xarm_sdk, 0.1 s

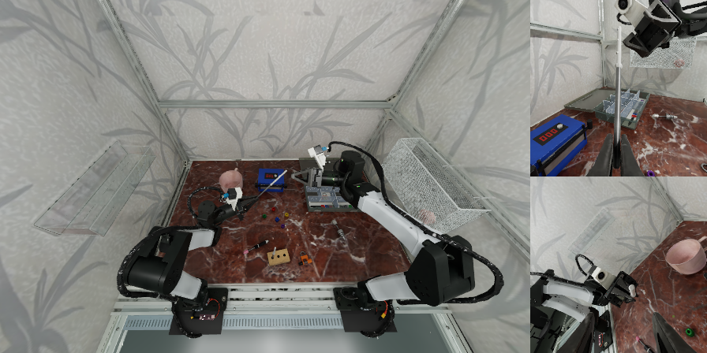R 347 -50 323, 18 98 -9, 69 -19 -70, 49. L 317 98 215, 40 -91 11, -92 -40 0, 6. Camera -45 55 798, 63 1 -77, 0 -100 -1
right.set_servo_cartesian([346.8, -49.6, 323.1, -97.1, -44.8, -5.1])
right.set_gripper_position(449)
left.set_servo_cartesian([316.9, 98.2, 214.9, -0.7, -83.9, 114.2])
left.set_gripper_position(54)

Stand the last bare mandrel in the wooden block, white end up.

right.set_servo_cartesian([351.8, -50.5, 292.1, -100.6, -38.8, -3.8])
right.set_gripper_position(461)
left.set_servo_cartesian([316.3, 97.5, 215.4, -0.7, -84.0, 113.8])
left.set_gripper_position(0)
